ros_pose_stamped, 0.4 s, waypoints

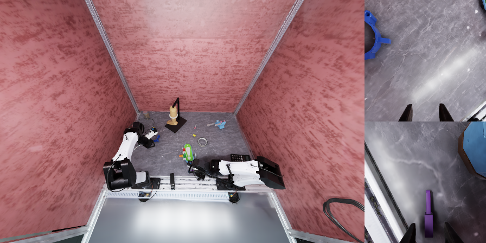R 81 -66 28, 14 32 -94, 91 -40 0, 31. L 242 282 141, 17 -36 -92, -56 -81 21, 29. Camera -130 52 873, 64 0 -77, 1 -100 1
right_pose: {position: {x: 0.0811, y: -0.0657, z: 0.0284}, orientation: {x: -0.824, y: -0.537, z: -0.149, w: 0.097}}
right_gripper: {position: 0.0308}
left_pose: {position: {x: 0.2424, y: 0.2820, z: 0.1413}, orientation: {x: 0.940, y: -0.274, z: 0.134, w: 0.150}}
left_gripper: {position: 0.0292}

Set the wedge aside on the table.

right_pose: {position: {x: 0.0810, y: -0.0662, z: 0.0153}, orientation: {x: -0.825, y: -0.536, z: -0.151, w: 0.099}}
right_gripper: {position: 0.0313}
left_pose: {position: {x: 0.2431, y: 0.2813, z: 0.1419}, orientation: {x: 0.940, y: -0.274, z: 0.135, w: 0.151}}
left_gripper: {position: 0.0297}
